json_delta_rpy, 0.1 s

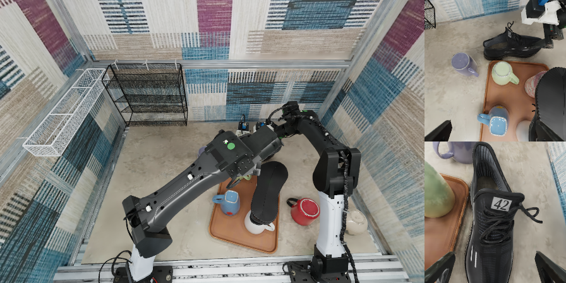R 510 -182 119, 22 62 -76, 98 -11 19, 92. L 290 -27 289, 58 -7 -81, -19 -98 -5, 92. Camera -46 55 799, 63 -1 -77, -3 -100 -1

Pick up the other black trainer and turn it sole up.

{"right": {"rotation": {"roll": 0.1, "pitch": 0.1, "yaw": 0.0}, "grip": 1.00}}
